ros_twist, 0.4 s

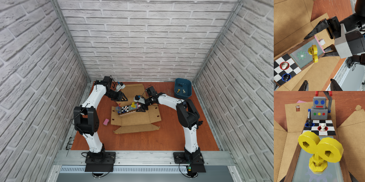R 355 56 96, -9 80 -59, 100 5 -8, 68. L 354 147 206, 4 -72 -69, -38 -65 66, 29. Camera -124 64 901, 63 -1 -78, 0 -100 1

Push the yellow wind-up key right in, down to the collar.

right_twist: {linear: {x: -0.002, y: -0.004, z: -0.019}, angular: {x: -0.04, y: 0.04, z: -0.01}}
right_gripper: {position: 0.065}
left_twist: {linear: {x: 0.000, y: 0.000, z: 0.000}, angular: {x: 0.00, y: 0.00, z: 0.00}}
left_gripper: {position: 0.029}
